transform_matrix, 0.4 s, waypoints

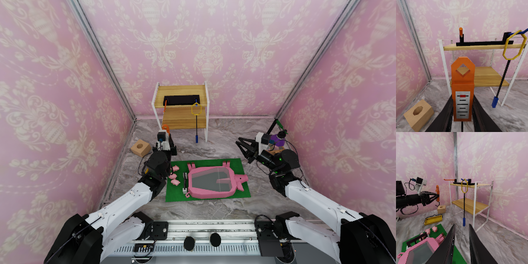R 308 -125 291, 61 78 12, 79 -62 -1, 25. L 353 216 269, 100 6 0, 6 -100 -4, 30. Camera -51 64 797, 63 0 -77, 0 -100 0
right matrix: -0.065 0.787 0.614 0.308 -0.102 -0.617 0.780 -0.125 0.993 -0.012 0.120 0.291; gripper: 0.025
left matrix: 0.002 0.063 0.998 0.353 -0.041 -0.997 0.063 0.216 0.999 -0.041 0.000 0.269; gripper: 0.030

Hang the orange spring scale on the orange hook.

right matrix: -0.066 0.788 0.612 0.308 -0.102 -0.616 0.781 -0.125 0.993 -0.011 0.121 0.291
left matrix: -0.083 0.048 0.995 0.363 -0.020 -0.999 0.047 0.216 0.996 -0.016 0.083 0.293; gripper: 0.023
